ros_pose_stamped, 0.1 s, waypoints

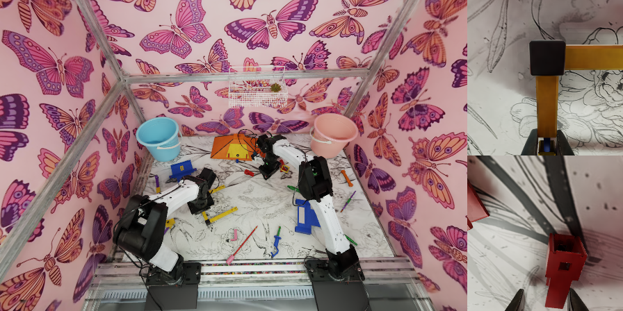R 428 -107 21, -6 0 -100, 68 -74 -4, 34. L 246 217 44, 9 9 -99, 45 -89 -4, 14. Camera -118 65 872, 63 0 -78, -2 -100 -2
right_pose: {position: {x: 0.4275, y: -0.1070, z: 0.0208}, orientation: {x: -0.931, y: -0.364, z: 0.028, w: 0.009}}
right_gripper: {position: 0.0335}
left_pose: {position: {x: 0.2457, y: 0.2174, z: 0.0440}, orientation: {x: -0.971, y: -0.230, z: -0.055, w: 0.031}}
left_gripper: {position: 0.0137}

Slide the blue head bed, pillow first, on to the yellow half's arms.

right_pose: {position: {x: 0.3968, y: -0.1465, z: 0.0608}, orientation: {x: -0.920, y: -0.389, z: -0.041, w: 0.030}}
right_gripper: {position: 0.0336}
left_pose: {position: {x: 0.2850, y: 0.1767, z: 0.0440}, orientation: {x: -0.990, y: -0.120, z: -0.072, w: 0.005}}
left_gripper: {position: 0.0000}
